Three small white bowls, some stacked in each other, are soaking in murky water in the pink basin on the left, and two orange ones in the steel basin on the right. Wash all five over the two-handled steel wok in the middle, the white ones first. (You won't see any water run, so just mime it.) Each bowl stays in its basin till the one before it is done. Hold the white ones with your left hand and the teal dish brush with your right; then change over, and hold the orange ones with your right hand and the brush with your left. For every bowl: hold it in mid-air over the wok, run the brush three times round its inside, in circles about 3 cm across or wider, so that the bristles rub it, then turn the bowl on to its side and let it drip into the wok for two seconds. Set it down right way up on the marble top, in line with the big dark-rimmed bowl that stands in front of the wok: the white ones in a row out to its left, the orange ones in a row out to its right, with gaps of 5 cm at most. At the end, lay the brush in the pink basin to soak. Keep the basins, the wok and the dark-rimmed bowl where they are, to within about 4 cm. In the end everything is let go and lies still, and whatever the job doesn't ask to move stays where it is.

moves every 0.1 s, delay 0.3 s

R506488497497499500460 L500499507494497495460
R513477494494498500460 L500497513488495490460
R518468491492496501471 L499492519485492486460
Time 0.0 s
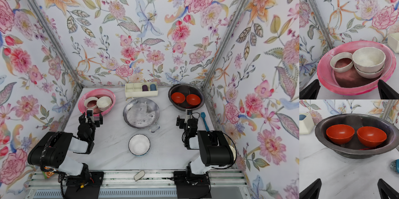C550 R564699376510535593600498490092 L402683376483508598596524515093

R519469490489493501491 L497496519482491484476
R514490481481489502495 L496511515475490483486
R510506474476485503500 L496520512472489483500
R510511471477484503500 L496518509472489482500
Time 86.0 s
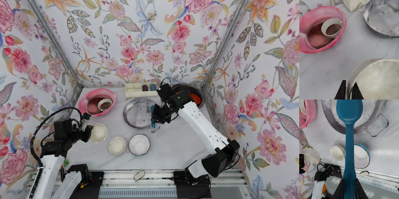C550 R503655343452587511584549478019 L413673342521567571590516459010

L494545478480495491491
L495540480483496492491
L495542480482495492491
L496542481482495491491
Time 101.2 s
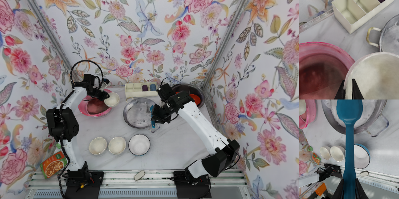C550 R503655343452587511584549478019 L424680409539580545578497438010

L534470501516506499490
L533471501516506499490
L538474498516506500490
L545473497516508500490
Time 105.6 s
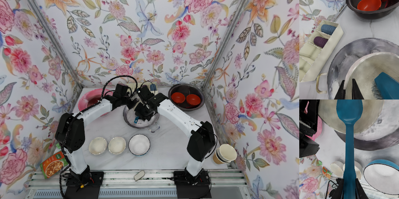C550 R480669357451586517578551463019 L479676395555565553549526417010

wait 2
R514504503501504492490
R528508506502509485490
R520501517509509490490
R507490528515507498490
R502488527515506501490
R488489526513501507490
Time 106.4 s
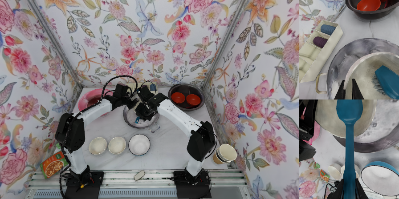C550 R483670358456588519579548463019 L479676395555565552549525417010

R476489523510495514490
R472496507501491515490 L499502500
R471504493493488514490 L500502499
R485509479487490506490 L503502498
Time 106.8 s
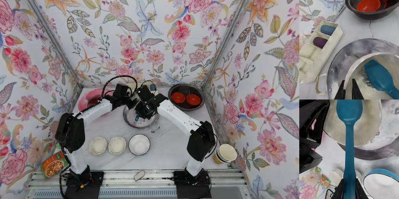C550 R481670362454585526578553466019 L479676395555565552549525417010

R500513469482494499490 L504500498
R506510472485496496490 L503497499
R522508475488502489490 L503496500
R535507479490506482490 L503495501
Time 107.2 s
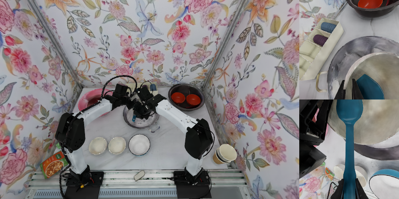C550 R476673361445582517575557468019 L478677396554566552550525417010

R539498494498511481490 L503494501
R540488508507514481490 L503493501
R524481519513513491490 L501493503
R510475527517510499490 L499494503
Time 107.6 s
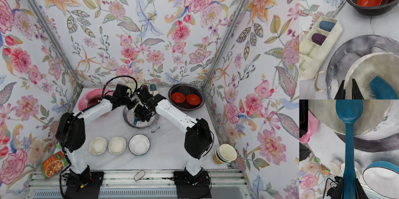C550 R479675357450586510579550465019 L478678395554567551549524416010

R505476525516508502490 L497497501
R490479522513502509490 L496498500
R476481521511497516490 L496500499
R473489505502493517490 L496500498
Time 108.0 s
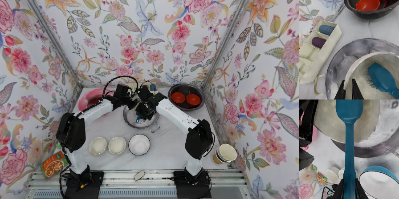C550 R482673361457588520580548464019 L480677395556565552548526416010

R473496489493489515490 L498500498
R488505477486491507490 L500499497
R502513468481494498490 L502497498
R507510472485497496490 L502496499
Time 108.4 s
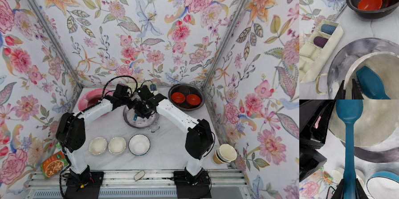C550 R478671364448582522576557468019 L479677396554565552549526417010

R521505477488502489490 L502495500
R535505480490507482490 L503494501
R539496495499511481490 L503493502
R537487510508514483490 L502493502
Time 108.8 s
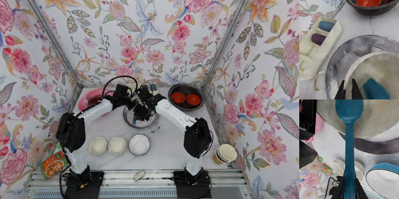C550 R477674358445583509577554466019 L478678395554567551549524416010

R522480521514512492490 L501494503
R508475527518509500490 L500495503
R504476525516507502490 L498498501
R489479521512501510490 L497500500
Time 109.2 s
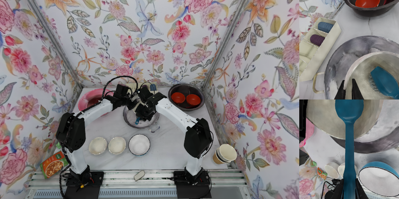C550 R482674358455588512581546463019 L479678395555566551548524416010

R476482519509496516490 L497502498
R473490503500492516490 L497502498
R474499487492489515490 L498503498
R489508476486492506490 L500503498
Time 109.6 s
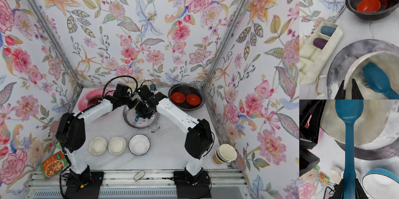C550 R481672363453586521579552466019 L480676396556564553549526417010

R503514467481495498490 L501501498
R508511472484497495490 L502499499
R522508476488502488490 L502499500
R535507481490507481490 L503498501
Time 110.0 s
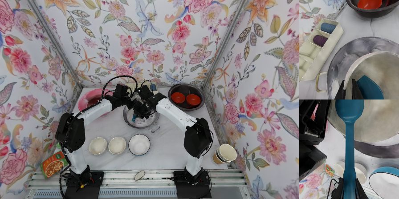C550 R476672361444582513575557467019 L479677395554566552549525417010

R537498497500511481490 L502497502
R536489511508514483490 L502497502
R520482521514511492490 L501497503
R507477528517509500490 L500498503
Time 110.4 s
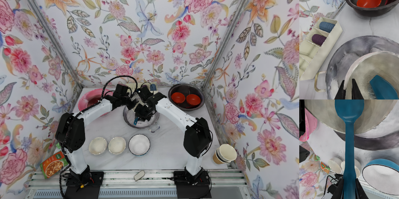C550 R479674357449586506579550464019 L479677395554567551549524416010

R503478526516507502490 L499501501
R489480521512501510490 L498503500
R476482518509496516490 L498504498
R474490502500492516490 L498505498
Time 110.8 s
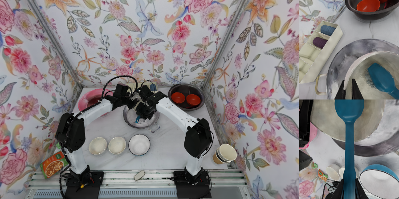C550 R482673361454588516580548465019 L480676396556564552549526417010

R476497487492489514490 L498505498
R481500486492491510490 L499504497
R492505481489494504490 L501502498
R502506479489497499490 L502500499
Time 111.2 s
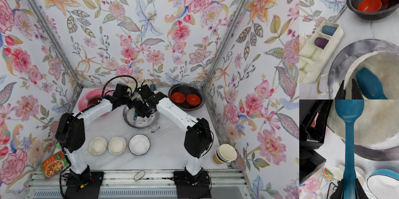C550 R478671364446582517576557468019 L479676396555565553549526417010

R508508477488498495490 L502500500
R510509477488499494490
R508506481490499495490
R509495489499504494490
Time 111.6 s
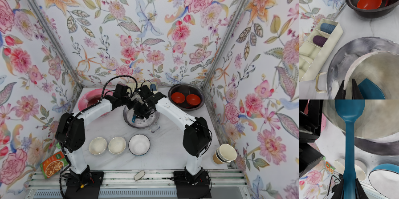C550 R476673360442581508575557467019 L479677395554566552549525417010

R510484495508508492490
R510484497508508493490
R509484497506507495490
R508486496503505498490
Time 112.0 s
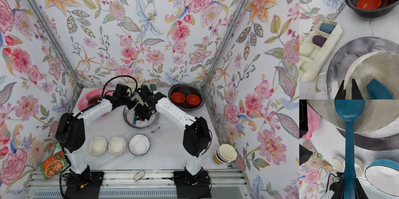C550 R477674358445583505577553465019 L479677395554566552549525416010

R506489495501504499490
R504489493
R503489493
R503489493
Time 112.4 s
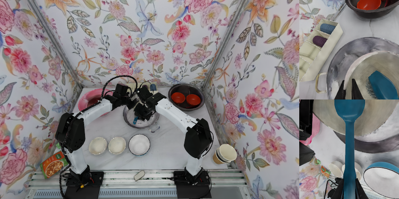C550 R479673359450586513579551465019 L479677395555566552549525417010

R502493495
R501497498
hold
R499502500
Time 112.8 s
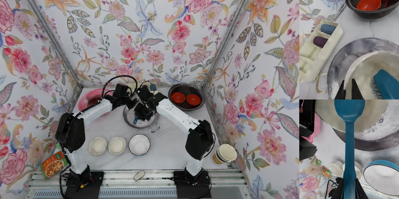C550 R480670357450586514578551463019 L479676396555565552549525417010

R499502500
R499502501
R499502501
R499502501
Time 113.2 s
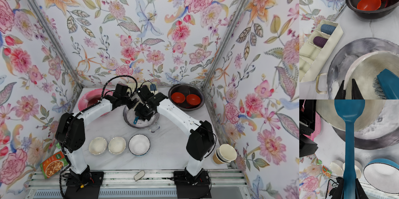C550 R480670357451586514578551463019 L479676396555565552549525417010

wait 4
R502488494498498501490
R506475487496496501490
R507469485495495502490
R517467483496494502490
R528473478495494501490
R537475476494494500490
R542470478497495501490 L501499500505502501491
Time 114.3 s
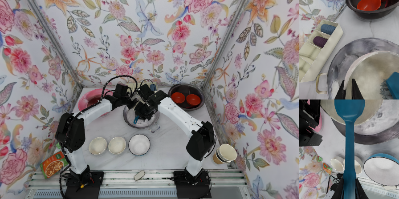C550 R480664354450586511578551463019 L479676396555565552549525417010

R543469480499496502490 L502496501510503502491
R541472483500496502490 L501494501514504502491
R528479486501496502490 L500492501512503502491
R514487489500496502490 L502482501518505502491
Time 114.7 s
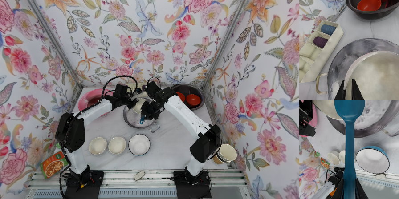C550 R491659350451587505579548462019 L479677396555565553549526417010

R504491491500496502490 L504474502524506501491
R501493493499496502490 L504472501529508501491
R501493494500497502490 L505471503531508502491
R501493495500498502490 L505469504533508502491
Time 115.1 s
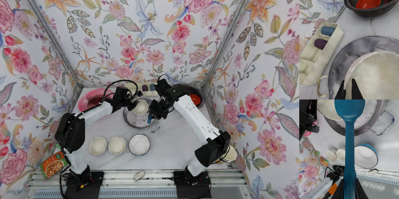C550 R500655348450587506579548463019 L479679396556561556545535417010

R500493496 L505467504534508501491
R500493498 L505465503535508501491
R500494499 L506463502536509500491
R500496500 L507463500536509500491
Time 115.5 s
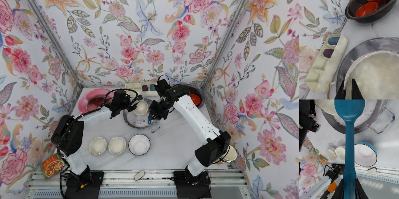C550 R500655347450586504580548464019 L480677395560549563536554424010

L507464497535509500491
L506466496534509500491
L506468495534510500491
L506471494534510500491
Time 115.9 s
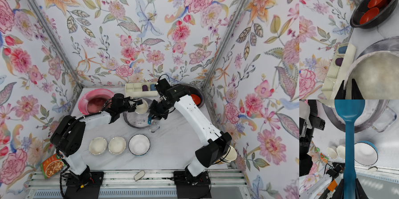C550 R500653346449586504580550465019 L481674395565533569529573438010

L506477493533510501491
L504485494532509502491
L502490494531508502491
L499493497523505501491
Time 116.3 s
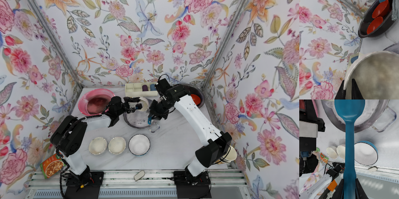C550 R500653346449586504580550465019 L483667393572513568523588459010

L498493499516502500491
L497493500510501500491
L497496501506500500491
L496501502503499500491
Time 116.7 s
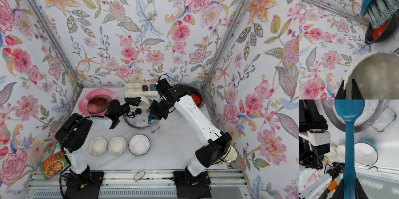C550 R500653346449586504580550465019 L485665391578499563519596479010

L495503503
L496504504
L497506503
L499505502
